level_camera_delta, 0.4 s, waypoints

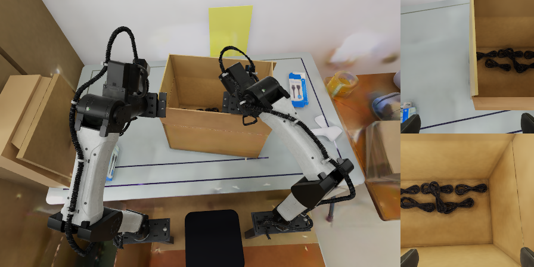R 134 598 437, 13 82 56, 99 -5 -16, 94. L -169 522 400, 9 74 67, 99 0 -13, 94. Camera 895, -2 88 48, 100 2 0

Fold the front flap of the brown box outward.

R492503447498497505500 L500500500500500500500
